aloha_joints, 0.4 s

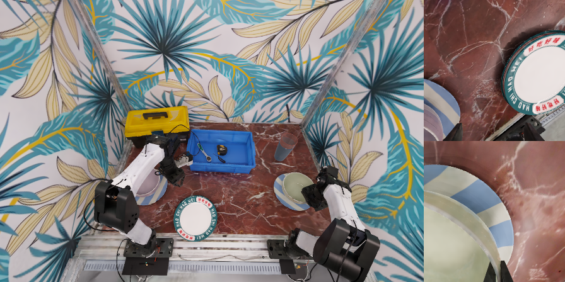R joints -27 69 43 -54 4 43, 184 -412 71, 11 -14 -98, -94 -33 -6, 5. L joints -16 92 79 -82 11 28, 242 202 147, -14 -16 -98, -67 -71 21, 56. Camera -105 49 886, 62 -1 -79, 1 -100 1
[-0.282, 1.601, 1.376, -1.429, 0.189, 0.482, 0.59, -0.476, 1.199, 0.747, -0.943, 0.062, 0.752, 0.06]

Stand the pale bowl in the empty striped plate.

[-0.282, 1.601, 1.376, -1.429, 0.189, 0.482, 0.60, -0.480, 1.209, 0.745, -0.926, 0.015, 0.745, 0.35]
